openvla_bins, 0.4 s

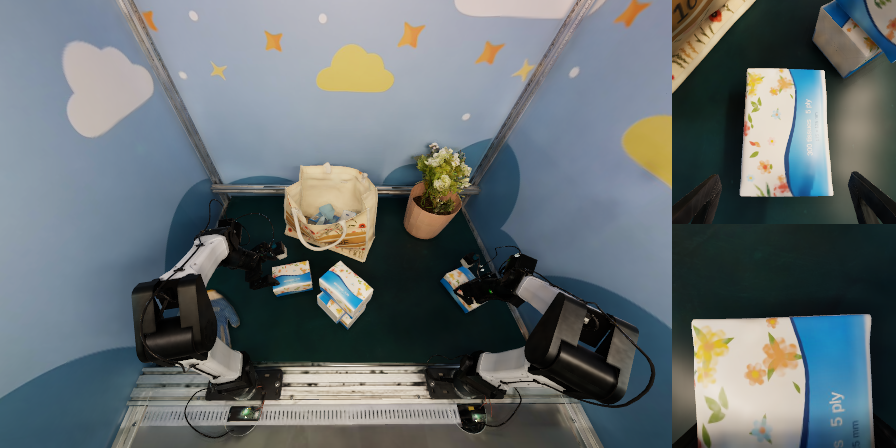R 462 222 795, -18 23 96, 93 -28 25, 90. L -204 153 751, 58 41 70, 22 75 -62, 94. Camera 798, 1 -63 -77

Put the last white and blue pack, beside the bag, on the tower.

128 128 128 128 128 129 170 139 136 148 130 127 127 255
